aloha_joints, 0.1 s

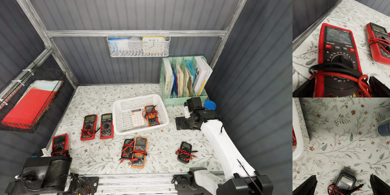R joints 3 70 60 -60 2 4, 263 -292 150, 33 -1 -94, -1 -100 1, 87. L joints 95 67 16 -35 60 66, 140 446 46, 87 10 -49, 26 -92 28, 86. Camera -52 -58 798, 63 -1 -77, -2 -100 0
[1.653, 1.162, 0.280, -0.608, 1.047, 1.154, 0.99, 0.051, 1.217, 1.046, -1.053, 0.030, 0.066, 1.00]

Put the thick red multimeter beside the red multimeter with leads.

[1.565, 1.171, 0.201, -0.292, 1.018, 0.925, 1.00, 0.051, 1.217, 1.046, -1.053, 0.030, 0.066, 1.00]
